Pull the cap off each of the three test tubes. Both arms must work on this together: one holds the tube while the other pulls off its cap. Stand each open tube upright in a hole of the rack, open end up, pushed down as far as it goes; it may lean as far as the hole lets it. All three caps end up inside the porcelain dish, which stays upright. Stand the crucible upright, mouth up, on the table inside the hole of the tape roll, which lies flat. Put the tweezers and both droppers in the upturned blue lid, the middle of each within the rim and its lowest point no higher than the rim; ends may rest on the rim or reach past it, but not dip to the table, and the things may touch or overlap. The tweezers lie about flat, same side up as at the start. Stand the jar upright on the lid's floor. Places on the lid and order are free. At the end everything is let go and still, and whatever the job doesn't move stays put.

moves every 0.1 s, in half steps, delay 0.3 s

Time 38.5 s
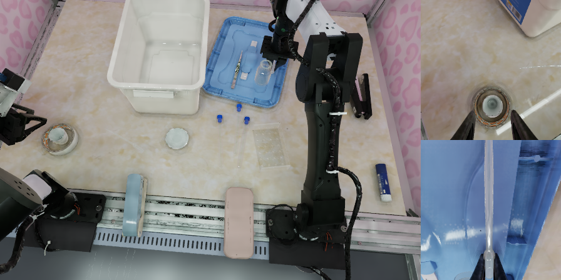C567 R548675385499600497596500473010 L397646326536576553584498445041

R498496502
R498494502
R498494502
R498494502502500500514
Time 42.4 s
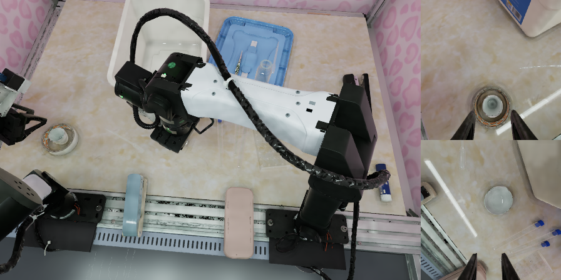C567 R481647310493599514549491587028 L397646326536576553584498445041

R397552518493504517500
R411542513493504515500
R434530505495502510500
R448524504497502508500
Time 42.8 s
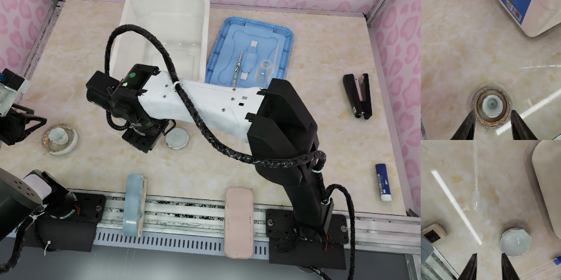C567 R463659314489599511550496586028 L397646326536576553584498445041

R466518501496502506500
R474514498
R478512498
R480512500
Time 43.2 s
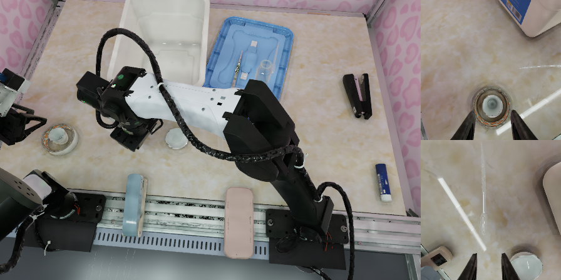C567 R456663315485598510551500586028 L397646326536576553584498445041

R480512500
R482512499
R484510499
R490506499
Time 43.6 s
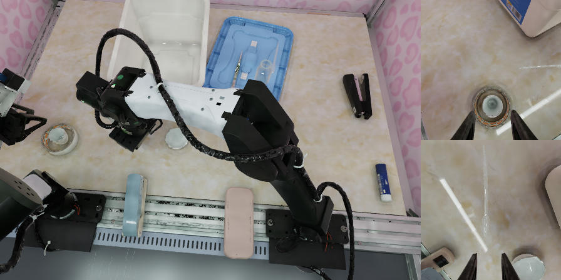C567 R455663315484598509552501586028 L397646326536576553584498445041

R494502500
hold
hold
hold
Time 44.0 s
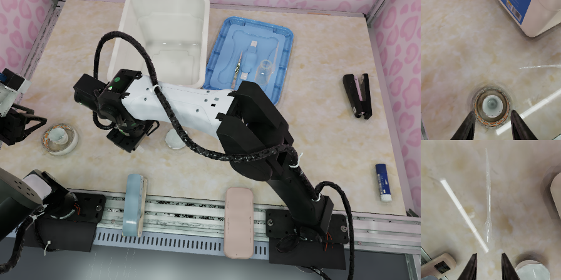C567 R453664315483598509552501585028 L397646326536576553584498445041

hold
R496522502
R494540502
R492550503
R498554500
R502550500
